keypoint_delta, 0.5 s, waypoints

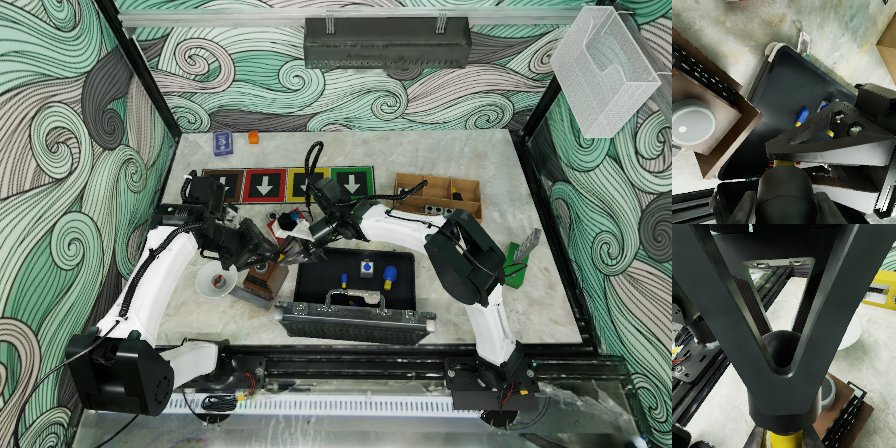R -138 755 367, -84 36 -41, -39 14 91, 16. L -165 715 360, 56 82 15, 73 -57 39, 32. Camera 888, -1 85 52, 100 2 0

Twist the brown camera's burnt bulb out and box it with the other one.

R500499500493503516504499490 L501500498515487508487510493
